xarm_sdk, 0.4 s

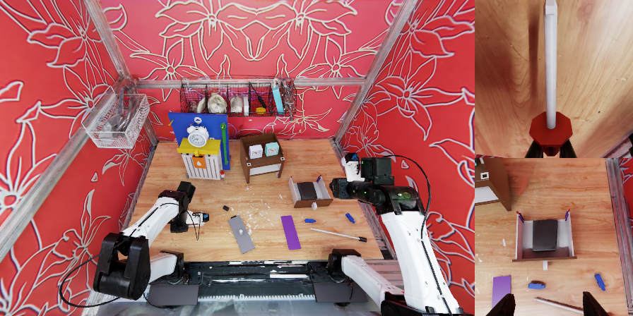R 228 -309 268, 64 0 -77, 0 -100 0, 59. L 170 314 61, 4 23 -97, -99 -14 -7, 13. Camera -153 63 862, 66 0 -75, -1 -100 -1
right.set_servo_cartesian([227.6, -308.6, 268.3, -179.9, -39.8, 0.1])
right.set_gripper_position(541)
left.set_servo_cartesian([170.2, 313.6, 61.0, -175.7, 13.1, -81.0])
left.set_gripper_position(121)

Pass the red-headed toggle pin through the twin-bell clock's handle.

right.set_servo_cartesian([227.5, -308.5, 268.1, -179.8, -39.7, 0.1])
left.set_servo_cartesian([245.2, 303.3, 77.2, -157.2, 16.3, -61.5])
left.set_gripper_position(2)
